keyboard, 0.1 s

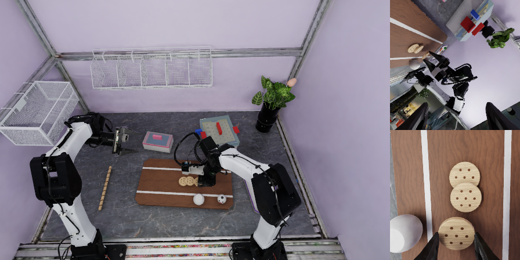R 18 826 389, -38 92 -3, 8 6 99, 43. L -245 671 488, 94 32 7, 18 -68 71, 69. Camera 881, -1 77 64, 100 1 0

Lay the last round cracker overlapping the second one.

R> f3 w1 x43
